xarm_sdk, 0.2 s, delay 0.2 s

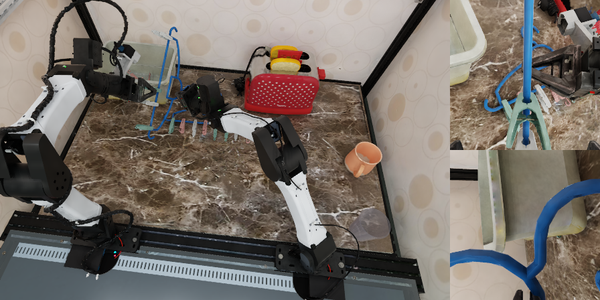R 481 169 129, 53 79 -32, -12 -31 -94, 6. L 404 250 224, 55 -52 -66, -42 -85 32, 84. Camera -148 -47 837, 51 3 -86, 11 -99 3
right.set_servo_cartesian([481.3, 168.5, 128.6, -108.9, -4.0, -32.5])
right.set_gripper_position(57)
left.set_servo_cartesian([403.6, 249.6, 224.0, 154.0, -43.2, -7.7])
left.set_gripper_position(759)

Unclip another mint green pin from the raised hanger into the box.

right.set_servo_cartesian([481.2, 168.4, 128.8, -108.9, -4.0, -32.5])
right.set_gripper_position(0)
left.set_servo_cartesian([415.2, 242.1, 219.7, 154.5, -44.7, -7.5])
left.set_gripper_position(487)
